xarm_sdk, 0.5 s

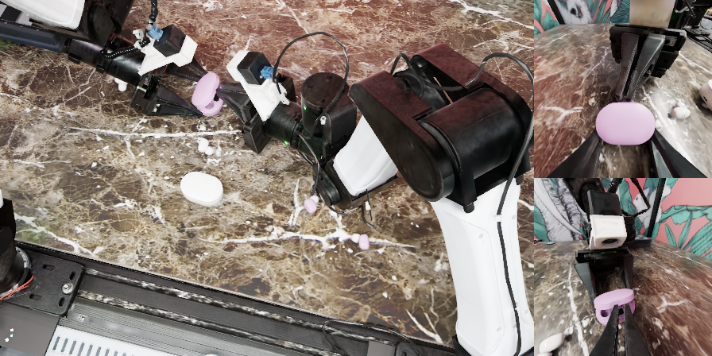R 318 90 41, 35 92 -16, 94 -35 3, 6. L 322 136 12, -2 -91 -42, -100 2 0, 57. Camera -94 -70 700, 40 10 -91, 23 -97 0
right.set_servo_cartesian([318.4, 90.3, 40.7, 167.9, -80.4, 81.5])
right.set_gripper_position(51)
left.set_servo_cartesian([322.5, 135.8, 12.0, 180.0, -65.2, -91.2])
left.set_gripper_position(517)

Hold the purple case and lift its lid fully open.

right.set_servo_cartesian([314.4, 101.7, 61.4, 136.0, -83.4, 114.5])
right.set_gripper_position(53)
left.set_servo_cartesian([319.4, 134.7, 9.2, 177.6, -64.4, -89.5])
left.set_gripper_position(483)
